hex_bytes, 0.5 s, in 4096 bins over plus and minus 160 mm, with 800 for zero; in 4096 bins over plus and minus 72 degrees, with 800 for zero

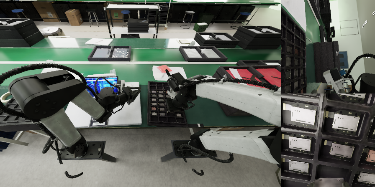R 187 500 269, -6 99 9, 99 5 11, 28. L -5 425 358, 82 2 57, 7 -100 -7, 22. Camera 558, 1 79 62, 100 -1 0

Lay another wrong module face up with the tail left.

B7B60265588180D32ABD6800800800800800800C14
